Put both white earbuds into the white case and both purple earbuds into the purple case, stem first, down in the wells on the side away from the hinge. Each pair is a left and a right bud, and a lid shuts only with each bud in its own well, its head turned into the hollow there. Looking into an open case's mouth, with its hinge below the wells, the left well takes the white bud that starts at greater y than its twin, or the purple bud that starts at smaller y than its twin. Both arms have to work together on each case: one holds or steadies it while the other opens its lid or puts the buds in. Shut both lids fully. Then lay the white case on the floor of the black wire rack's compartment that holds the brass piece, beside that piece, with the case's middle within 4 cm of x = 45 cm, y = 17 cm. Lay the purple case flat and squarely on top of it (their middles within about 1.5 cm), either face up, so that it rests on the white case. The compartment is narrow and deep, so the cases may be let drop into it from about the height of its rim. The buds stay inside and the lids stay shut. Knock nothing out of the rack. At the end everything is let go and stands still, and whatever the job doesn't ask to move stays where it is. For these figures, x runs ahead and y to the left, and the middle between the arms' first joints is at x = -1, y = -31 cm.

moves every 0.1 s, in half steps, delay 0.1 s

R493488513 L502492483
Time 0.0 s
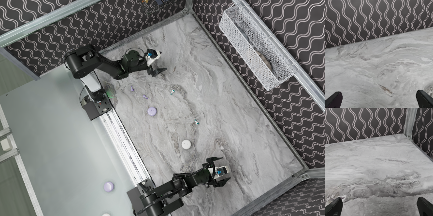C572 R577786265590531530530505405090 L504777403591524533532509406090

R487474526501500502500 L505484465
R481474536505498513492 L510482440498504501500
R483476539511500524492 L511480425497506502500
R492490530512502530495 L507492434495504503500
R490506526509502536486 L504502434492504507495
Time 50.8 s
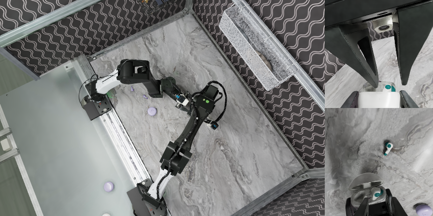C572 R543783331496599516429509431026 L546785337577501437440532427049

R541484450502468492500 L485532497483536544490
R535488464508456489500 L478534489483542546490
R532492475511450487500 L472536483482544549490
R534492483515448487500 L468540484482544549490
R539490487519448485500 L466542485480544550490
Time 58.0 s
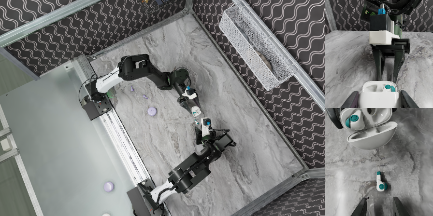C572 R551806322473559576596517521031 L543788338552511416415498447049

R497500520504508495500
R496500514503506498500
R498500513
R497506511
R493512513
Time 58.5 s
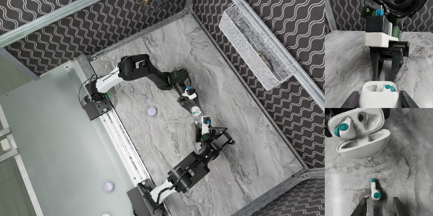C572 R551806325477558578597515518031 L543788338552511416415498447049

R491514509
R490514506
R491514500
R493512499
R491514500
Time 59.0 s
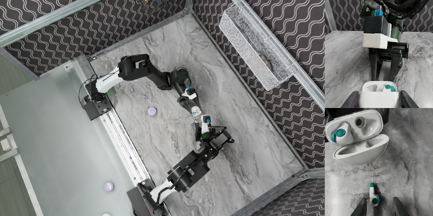C572 R551806326477558579597514518031 L543788338552511416415498447049

R490514499
R493512499
R496506500
hold
hold
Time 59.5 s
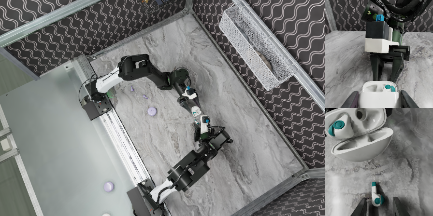C572 R550808326477558578597515517031 L543788338552511416415498447049

hold
hold
R497500499
R496498500
R496498500500500500495
R496498500500500500495
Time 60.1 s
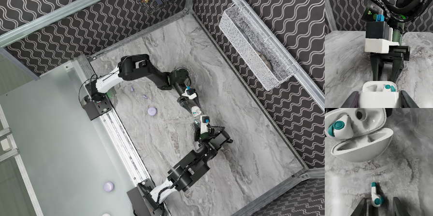C572 R550808326477558578597514518029 L543788338552511416415498447049

R497498499500500500491
R497498499500500500491
R497498499498500501491
R500498500498500501491
R500496500500500500492
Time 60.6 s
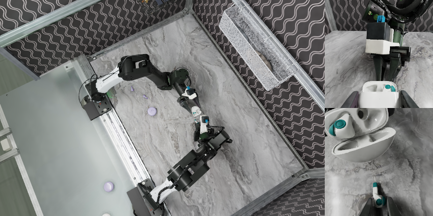C572 R550808326477558578597514518015 L543788338552511416415498447049

R500496500500500500493
R500480500500500500495
R502462499500500500495
R505432502501488493506
R513404507506476485500
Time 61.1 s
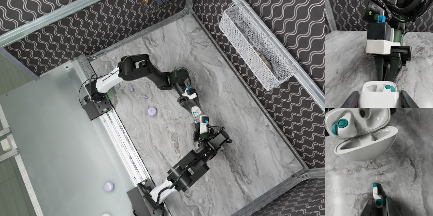C572 R549808325475559577597517518015 L543788338552511416415498447049

R523386512511464475500
R518386508514456472500
R507396501511450475500
R503404494511448478500
R498420501510454485500 L500506500
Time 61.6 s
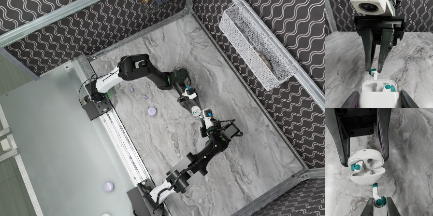C572 R556787330470561574592496540015 L544787338553511416415499447049

R492448502507460492500 L500508500
R477494499501474502500 L499508498
R473516501499484507500 L498508501
R476520502500490509500 L498506501
R480520509502492508500 L498506501
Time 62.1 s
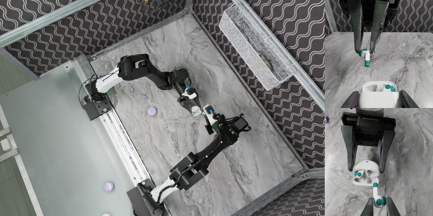C572 R556781332464562570584490553015 L544787338553511416415499447049

R482522508502494508500 L499506498
R484522509502496508500 L499506498
R489518509504498507500 L498506501
R490518510506498506500 L498506501
R491518512504498507500 L498506501
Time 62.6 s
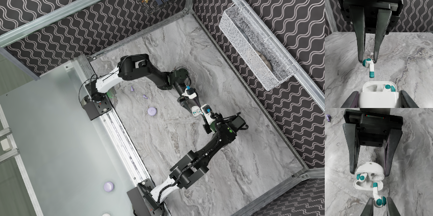C572 R554784333462562569583490554015 L543787338553511416415499447049

R491516512504498507500 L499506498
R491512509504498507500 L500504500
R494508506503498505500 L500504500
R495506503504500507500 L500504500
R495504503502500508500 L500504500
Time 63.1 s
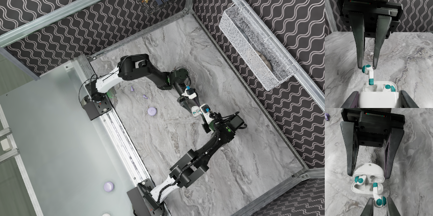C572 R554786334462562569583490555015 L543787338553511416415499447049

R495504503502498508500 L500504500
R495502503503498505500 L500504500
R495502503503498505500
R497498502
R498496501
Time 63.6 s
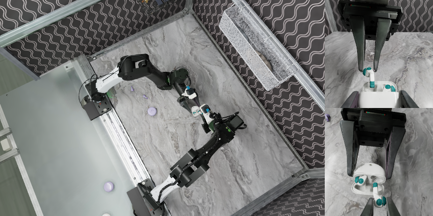C572 R553787334461560569583492555015 L543787338553511416415499447049

hold
hold
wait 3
R497500504499502498500
R493502508497504499500
R490502510
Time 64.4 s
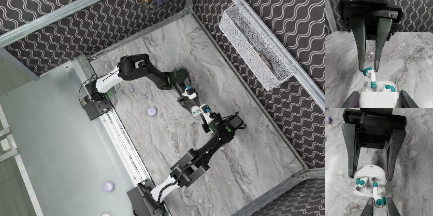C572 R553786335460559570583492555015 L543787338553511416415498447049

R486504512496506500500
R492502507496506497500
R499498503498506497500
R502496499497504495500
R502494499497504495500
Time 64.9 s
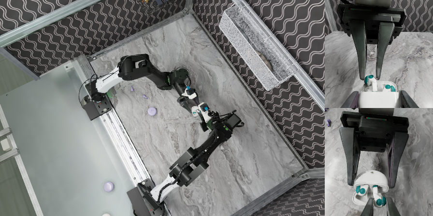C572 R551788337459559570584495554015 L543788338553511416415498447049

R502494499497504495500
R502494499499502494500
R502492499499502494500
R503492496
R503490496
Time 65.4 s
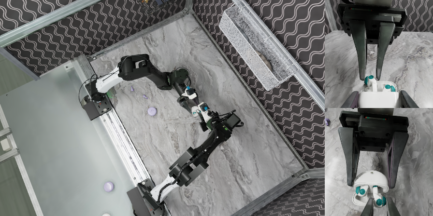C572 R551788337460560569584494553015 L543788338553511416415498447049

R503492498
R503492501
R500496500
R500496500
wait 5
R497500504
R495502507503498501500
R492506511
R488508516
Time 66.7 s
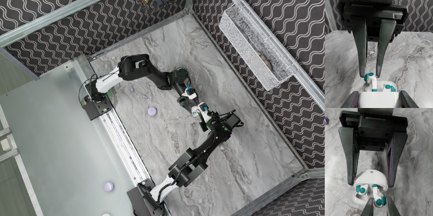C572 R551788336462561569585493553015 L543788338553511416415498447049

R488508516
R487510519
R487510519
R489512518
R489512518
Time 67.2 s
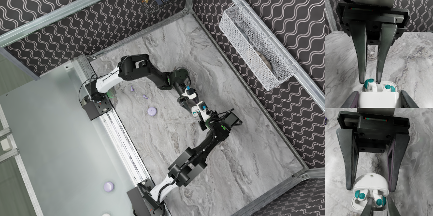C572 R550788338462561569585493553015 L543788338553511416415498447049

R487512519
R489512518
R488512516
R487512514
R487512514
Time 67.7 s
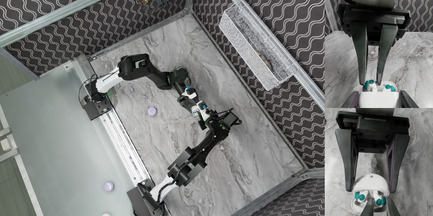C572 R550789339463561570585493552015 L543788338553511416416498447049

R489512513
R489512513
R489510513
R490510510
R489510509
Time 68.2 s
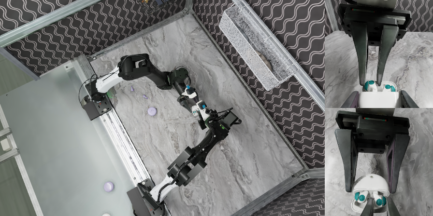C572 R550789339463561570585491552015 L544788339553511416416498446049

R491510508500496504500 L500500496
R490510506500496504500 L499500494
R491508505 L499498494
R493502504 L502494495
R496500505 L502490495501502493490
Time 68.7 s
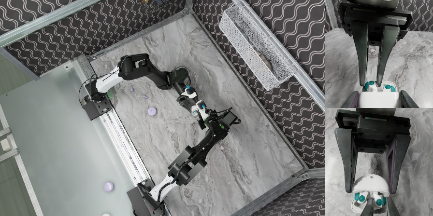C572 R549790340462561570585493553015 L543789339553512416416496446049

R496498505 L502490495501502493490
R495498503 L502490495501502493490
R497498502 L502490495501502493490
R497496502 L502490495501502493490
R497498502 L503490496501502493490
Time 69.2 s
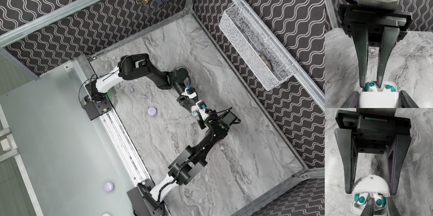C572 R549790340462560570585493553015 L543789339553512416416496446049

L503492496
L502494495
L503496496
L503496496
L503496496
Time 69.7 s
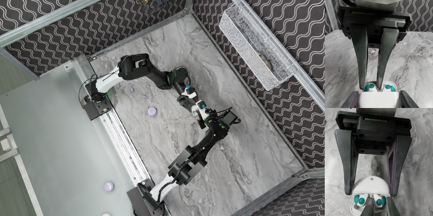C572 R549790340461560570584492553015 L543788339553511416416498446049

L501496497
L501496497
L501496497
L501498497
L501498497
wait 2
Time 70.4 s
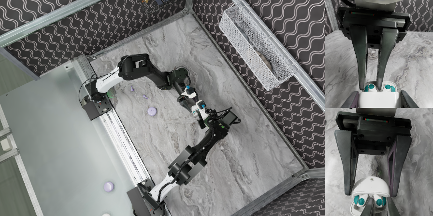C572 R549790340461560570584492553015 L543788339553511416416498446049

R499498498 L501498497
R500496496
R501496497
R501498497
R501498497498500501514
R502498499
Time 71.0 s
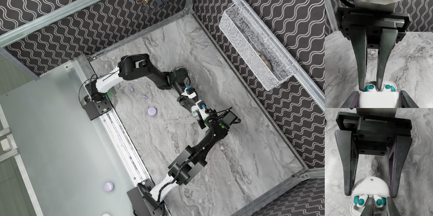C572 R549789340461560570584492554019 L543788339553510416416499446049

R503498496
R503498498500502500496
R503498498
R503500498
R503500498
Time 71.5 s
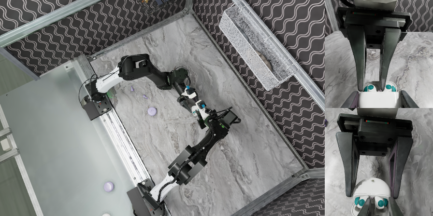C572 R548789340460560569584493554020 L543788339554510416416499446049

R503500498
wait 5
R503500498
R503500498
hold
R503500498
R502496499
R502492499501500497500
R502484499503500496500
R500476500504500495500
R503464496506502494500
R505452493507502492500
R514438476504502495500
R522428458498500501500
R529418449 L497518504
R537414443 L498534513501498506490
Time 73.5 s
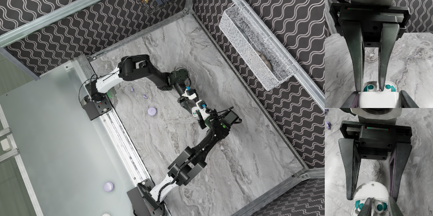C572 R548783339458560568583494556019 L544786336551509415414502449049

R542420433 L497552523508494514490
R546428422496508497500 L499564531515492519490
R543428425496508497500 L498566533517490522490
R530442439497506495500 L500556532513490520490
R524442445497506495500 L498548533510488517490
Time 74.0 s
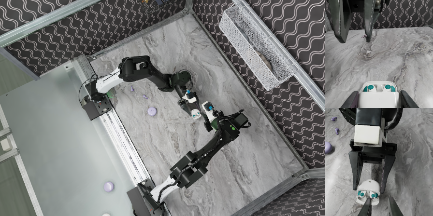C572 R553774333457558569583494556019 L543792334549515414413502451049

R523448448497506495500 L499540535506488515490
R526444449497506495500 L501538534505488513490
R531446448499508494500 L501538534502488512490
R527454450497508495500 L501538534502488512490
R525460451495508496500 L500538532502490512490
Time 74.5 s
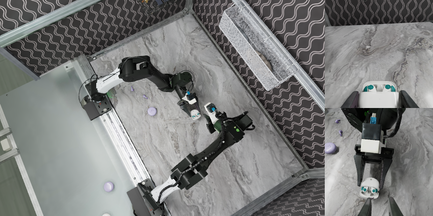C572 R555769330457558569582494557019 L543793334549517415413503450049

R524458452497508495500 L500536532502490512490
R526458453497508495500 L500536532502490512490
R525464454497508495500 L498536533502490512490
R524466457497508495500 L498536533501488513490
R521472460497508495500 L497534527501490513490
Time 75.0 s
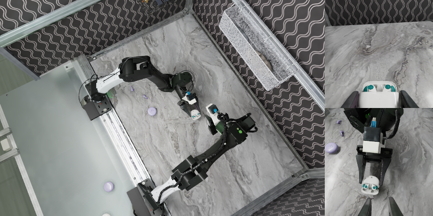C572 R556766328457558569582493557019 L543794335550518415413503450049

R521474463496508497500 L498528524500492512490
R520474466497508495500 L494520517500494509490
R522476465497508495500 L493512508499498507490
R522480465497508495500 L493508499
R519480469497508495500 L496502497
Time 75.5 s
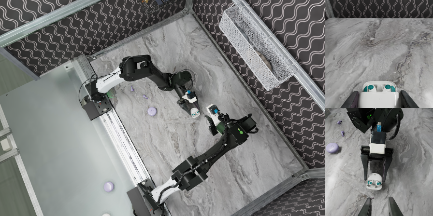C572 R557766326458558569583494556019 L543798338552521417415498447049

R509480479497504495500 L496498497
R501488490 L496498497
hold
R500508500 L499496498
R500510500 L501496497
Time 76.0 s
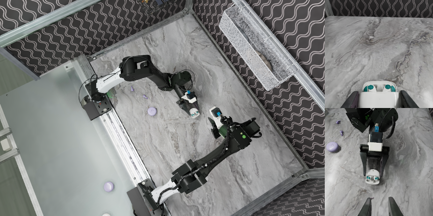C572 R558762323460559570584492554019 L543798338552521417416498447049

R501508502 L501494497
R502506499 L501494497
R501504502 L501494497
R501504502 L501496497
R501504502 L501496497
L502496499
L500496500
L500502500502500499490
L500510500504500500490
L499516503507500501490
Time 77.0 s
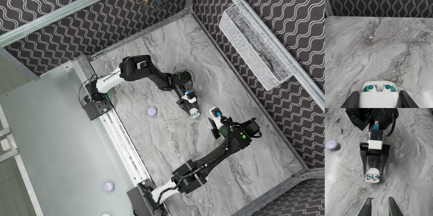C572 R559763323461560570584492554019 L543798338552521417415498447049

L498520505509500504490
L498522508514500508490
L498520513517498509490
L500514516519498510490
L500510521519496510490
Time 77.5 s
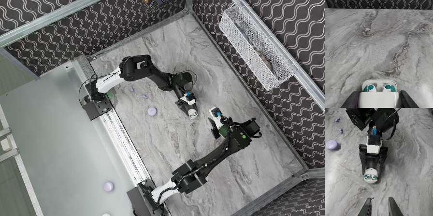C572 R559763323461560570584492554019 L541804338549529417414497449049

L503504521521496509490
L500508525522494511490
L500512525526494513490
L499516526528492517490
L498518524529492518490
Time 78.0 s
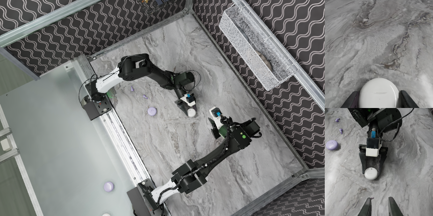C572 R559763323461560570584492554019 L540804340546538420413500450049

L497520523527492519490
L496518518523492517490
L495518516517492514490
L494496517514492513490
L492472518511492512490
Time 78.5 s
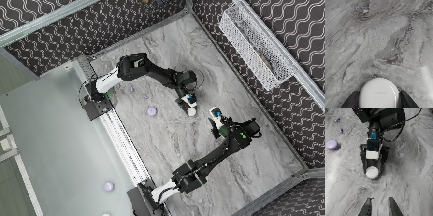C572 R559763323461560569584492554019 L541805341545546424413501450049

L489444522512484514490
L491416525510480510490
L494398526510478506490
R488498500 L487398530507474508490
R476494502 L478412535507468512490
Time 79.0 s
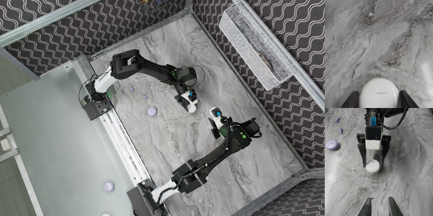C572 R559763323461560569584492554019 L540791343549552430417503444049

R466494501 L472420541505466518490
R468488500 L478444535504472516490
R459486500494502501506 L478440538505470513490
R449494499485504502506 L473438542505466513490
R435510498476504507500 L469424547506462515490
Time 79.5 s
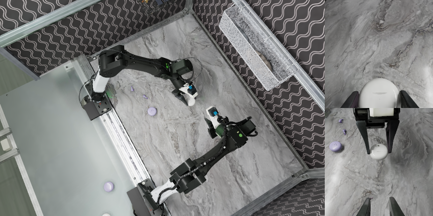C572 R553766324458561567584498555025 L536779348556557440427500432049

R450508496479504503500 L476436539506468510490
R458512494476506502509 L475438541505466509490
R458516491471508502509 L474438547504462511490
R455520489467508502500 L469434552504460511490
R446522494464510502508 L466422558506456510490
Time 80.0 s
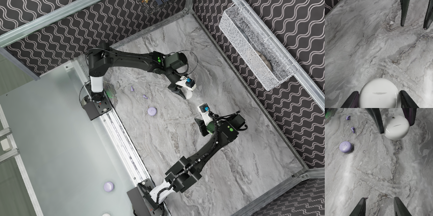C572 R543771325455569557584511554033 L532766354563562452440499420049

R442522494462510501508 L467416560507454508490
R448518490463512500500 L471420555506456506490
R452514492461514496509 L473414559505454504490
R451516491459516496509 L471410562505452504490
R456512490463514495500 L472420557504456503490
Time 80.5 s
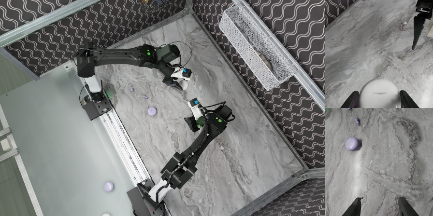C572 R532777327455579542585524547049 L526754361568566469459499409049

R452512492461516492508 L469416559505454502490
R451512495459518489508 L465416561505450502490
R459508496464518488505 L471422558505454502490
R457506501464520486509 L466418562506452499490
R458508507462524482508 L461416565506450499490
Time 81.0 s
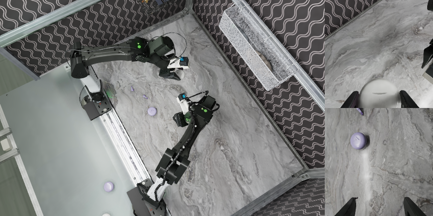C572 R521780329459587525588531537061 L522742369572568487481501402049

R469508506468522484500 L464426559503454498490
R460512511468522479500 L462420563504452495490
R457520510464526477500 L457416566504450495490
R465518508468524476500 L461426561504454495490
R458518515471524473500 L457420563506452494490
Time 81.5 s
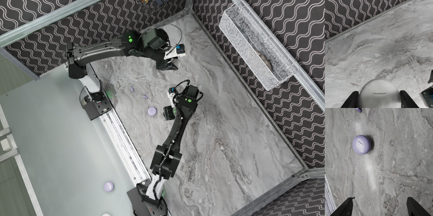C572 R510781333470595512593527523065 L517731377572569505504503400049

R454518517472528470500 L452418566506450494490
R467516514477526472500 L456426561504454495490
R460522518479526471500 L457428566505452493490
R458528519481528467500 L453436568504452495490
R463528521484526468500 L456442564504454495490
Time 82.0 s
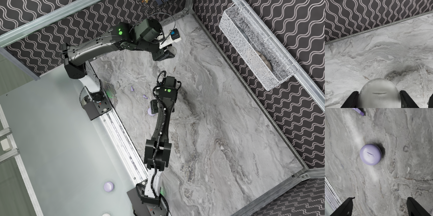C572 R498784338484599502598516510065 L511720386571567522526504403049

R468536516488522470500 L455438571504452495490
R477540513493520474500 L456442577504450495490
R490536510496518477500 L459454574503454496490
R500532509499514482500 L454458578503454496490
R509532509502510487500 L451458580504452495490
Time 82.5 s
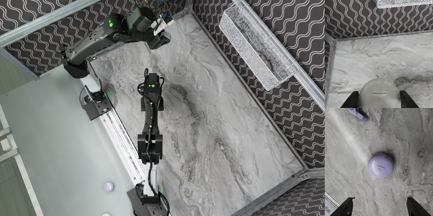C572 R489791340495600496600505502065 L505709397566564538547504412049

R510530506501506490500 L455456580504454495490
R510526501500504491500 L453464584506454494490
R509518500500504491500 L451472589506456494490
R508516498498502492500 L448478596506456494490
R509514495498502492500 L452476598507456492490
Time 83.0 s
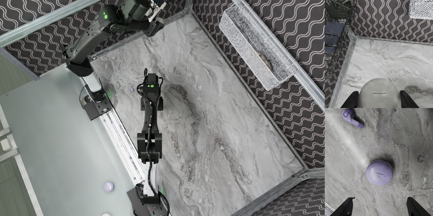C572 R490793342496600498600504499065 L497704411557562554567504426049

R509514495498502492500 L456474598507460492490
R509512495499502494500 L461476593509462491490
R507510496499500494500 L473476570509472491490
R503504498 L479478560509476491490
L484474557510480490490
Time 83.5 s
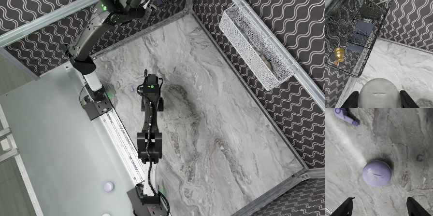C572 R490795341499600497600501499065 L491703425547562563578503438049

L484474562510480490490
L487474558510482490490
L491472546509484488490
L494470538509488488490
L496470534510492490490
